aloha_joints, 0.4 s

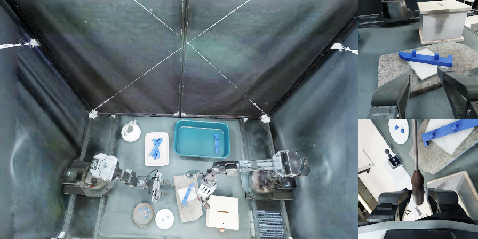R joints -2 -6 31 43 60 17, -127 -127 157, -59 19 -79, 59 -56 -58, 23. L joints -7 24 57 -1 -70 1, -59 32 70, -13 -98 -18, -99 13 -1, 34. Camera -219 19 1258, 45 -1 -89, 2 -100 2
[-0.127, 0.410, 0.987, -0.010, -1.227, 0.016, 0.55, -0.028, -0.104, 0.533, 0.755, 1.043, 0.299, 0.37]

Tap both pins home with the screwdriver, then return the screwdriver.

[-0.127, 0.410, 0.987, -0.010, -1.227, 0.016, 0.56, 0.069, -0.148, 0.556, 0.637, 0.994, 0.767, 0.00]
